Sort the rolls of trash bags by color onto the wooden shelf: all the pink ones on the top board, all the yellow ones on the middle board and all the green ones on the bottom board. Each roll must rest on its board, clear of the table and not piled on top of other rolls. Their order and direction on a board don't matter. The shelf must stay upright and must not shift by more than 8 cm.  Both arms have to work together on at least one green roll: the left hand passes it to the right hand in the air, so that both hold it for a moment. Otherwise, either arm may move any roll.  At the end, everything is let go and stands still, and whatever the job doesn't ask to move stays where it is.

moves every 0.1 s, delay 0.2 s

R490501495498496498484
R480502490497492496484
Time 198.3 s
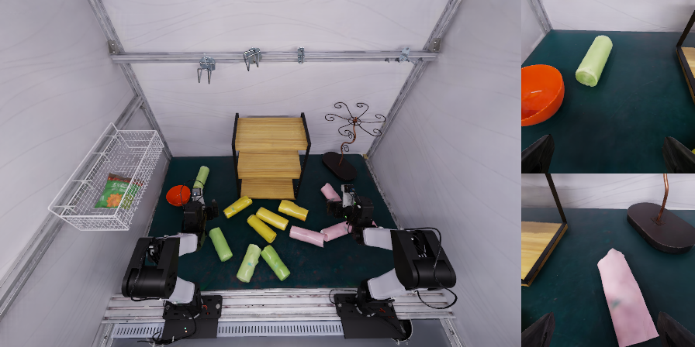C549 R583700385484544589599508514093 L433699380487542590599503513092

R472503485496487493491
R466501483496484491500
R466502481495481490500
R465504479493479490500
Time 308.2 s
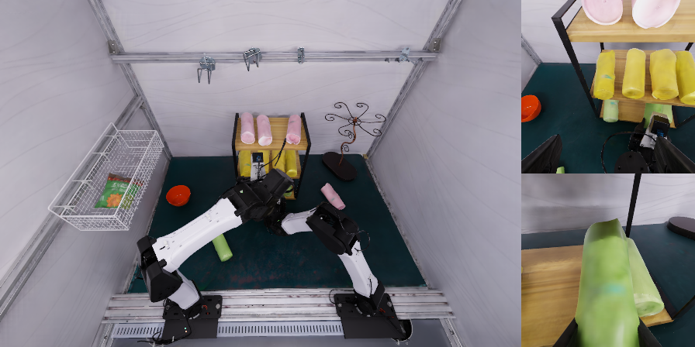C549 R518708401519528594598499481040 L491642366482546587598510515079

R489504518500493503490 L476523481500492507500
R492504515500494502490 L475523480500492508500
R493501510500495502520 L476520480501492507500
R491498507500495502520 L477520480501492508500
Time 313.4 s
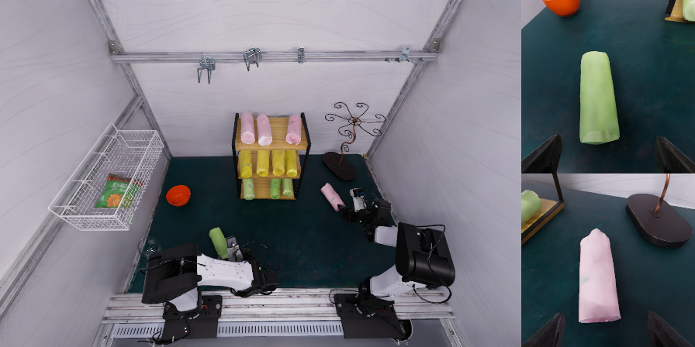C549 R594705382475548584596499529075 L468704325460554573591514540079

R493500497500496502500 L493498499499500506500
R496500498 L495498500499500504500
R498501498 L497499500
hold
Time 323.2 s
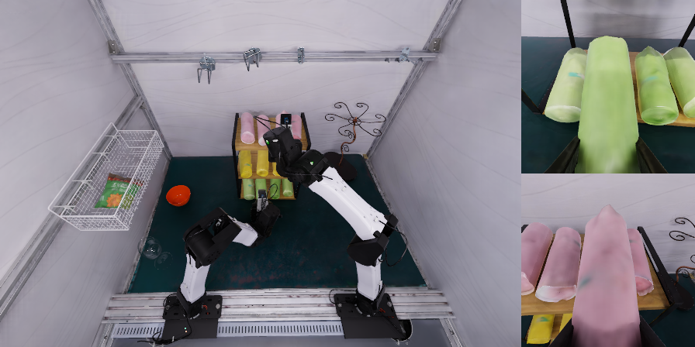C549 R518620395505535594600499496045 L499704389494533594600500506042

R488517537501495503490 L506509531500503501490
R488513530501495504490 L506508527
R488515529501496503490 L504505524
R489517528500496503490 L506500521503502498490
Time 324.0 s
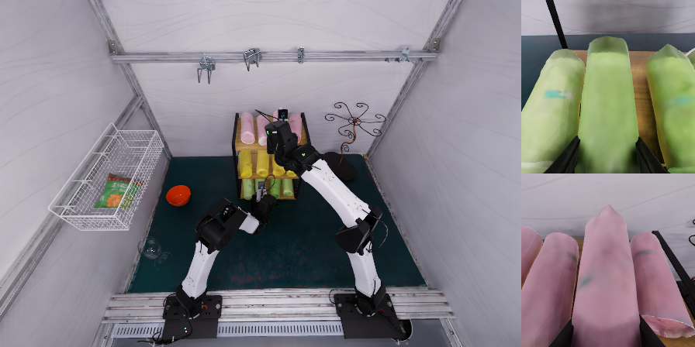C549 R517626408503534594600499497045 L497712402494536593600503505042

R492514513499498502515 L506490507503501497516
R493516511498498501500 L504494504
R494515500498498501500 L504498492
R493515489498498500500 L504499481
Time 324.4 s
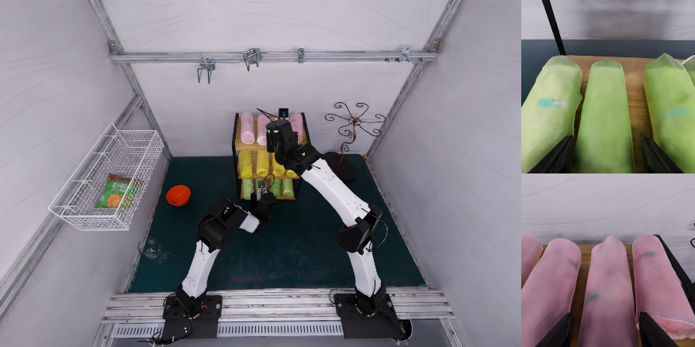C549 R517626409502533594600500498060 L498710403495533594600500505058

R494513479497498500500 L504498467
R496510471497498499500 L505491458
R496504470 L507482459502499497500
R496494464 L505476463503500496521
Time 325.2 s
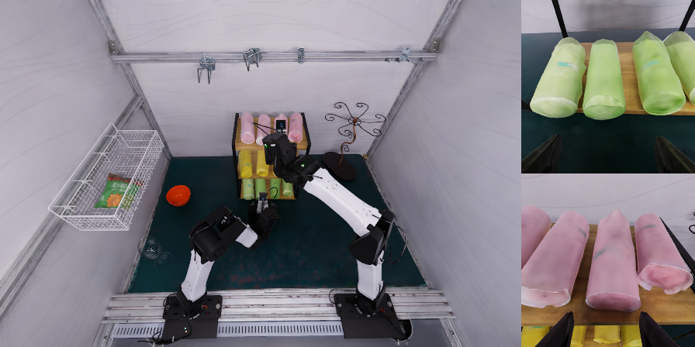C549 R515628395501535594600499500070 L499709384498534594600503501079

R503494473 L500487490502503497500
R503497478500503500500 L502488493502503497500
R503499481 L504489495501504498500
R504498483 L504490495501504498500
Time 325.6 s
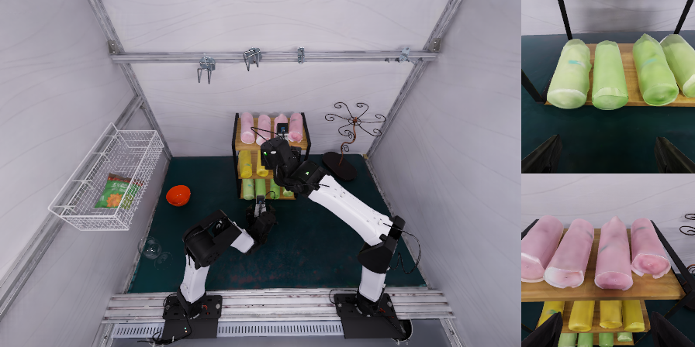C549 R514624387501532595600501499080 L497707381500532595600501500079

R504498484 L504490496501504499500
R504497485 L504491496501504499500
R503496485500501500500 L504492496500504499500
R502497485 L504492496500504499500
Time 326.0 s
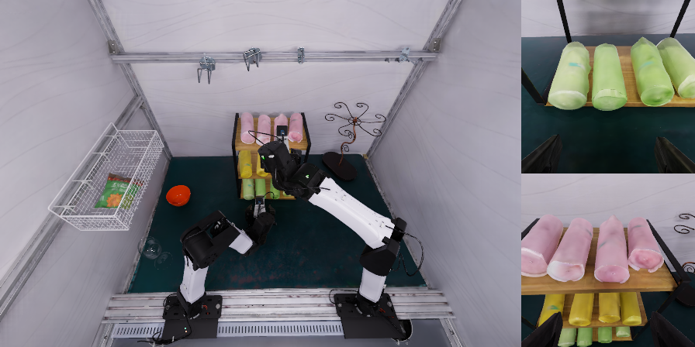C549 R515623384503532595600500497080 L497706380502532595600501498079

R502498487 L504492496500504499500
R503498490 L504493497500503499500
R504499492 L504494497
R503500493 L503494498
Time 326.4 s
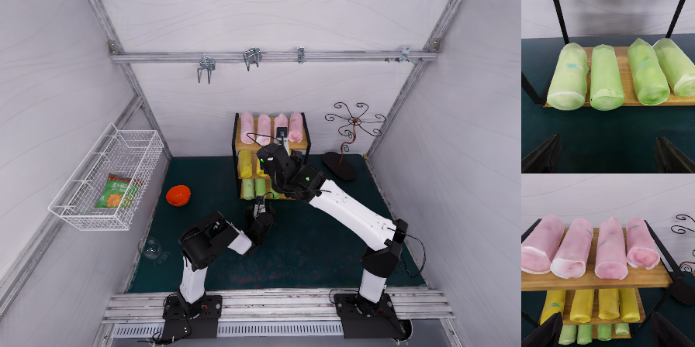C549 R514622382503531595600500496080 L498705379504532595600501496079

R502500493 L503494498
R502500493 L503495498
R502500494 L502499498
R501501497 L500502498
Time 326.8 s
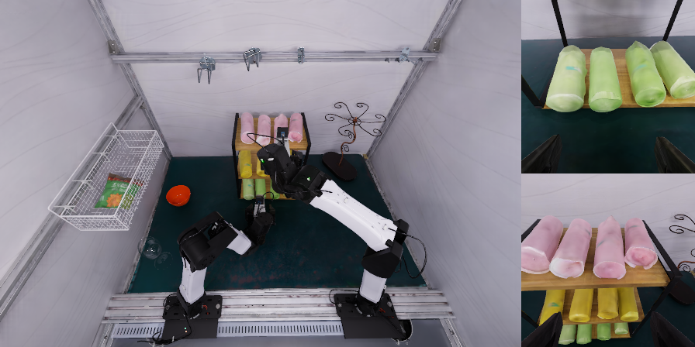C549 R515622381504531595600500496080 L498703379505530595600499495079

L499504499
R499502500 L499503499
R499502500
R499502501
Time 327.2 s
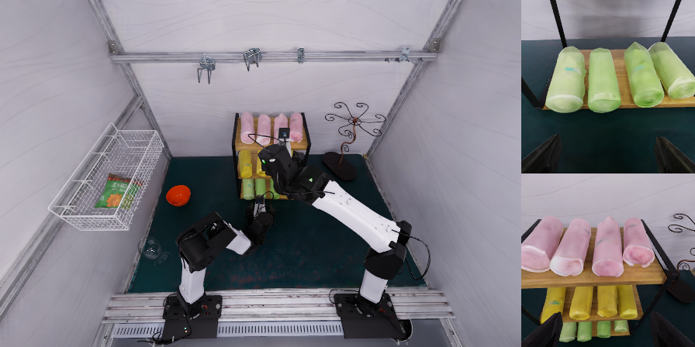C549 R515622380503531595600501496080 L498703379506531595600500494079

R499501501
hold
hold
hold
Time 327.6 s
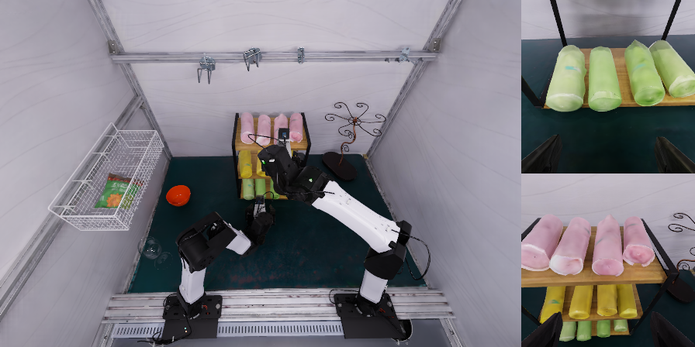C549 R515622380503532595600500496080 L498704379505532595600500494079

hold
hold
hold
hold
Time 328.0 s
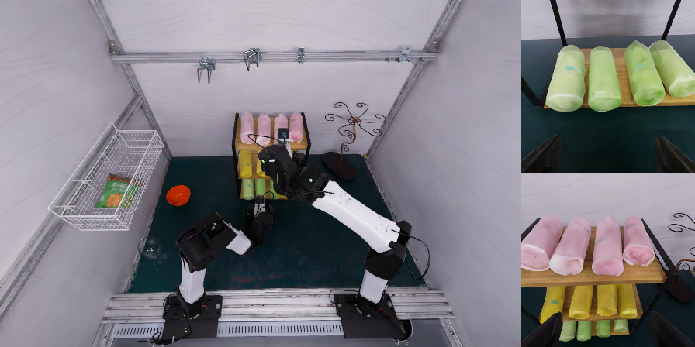C549 R515622380503532595600500496080 L498704379505532595600500494079

hold
hold
hold
hold
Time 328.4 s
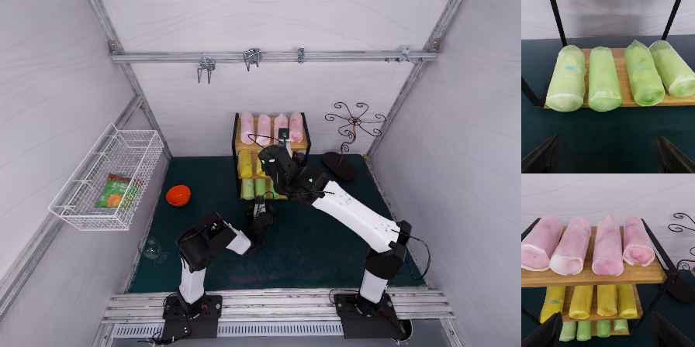C549 R515622380503532595600500496080 L498704379505532595600500494079

hold
hold
hold
hold
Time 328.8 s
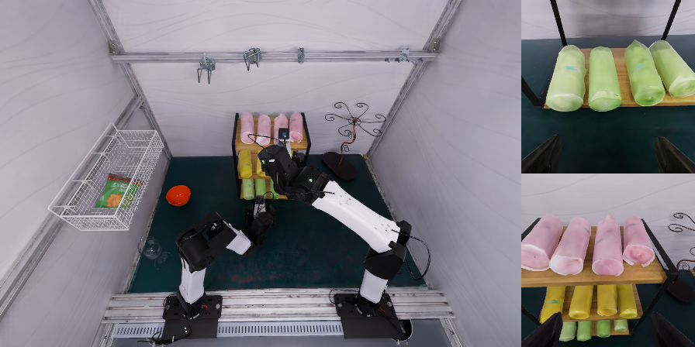C549 R515622380503532595600500496080 L498704379505532595600500494079

done
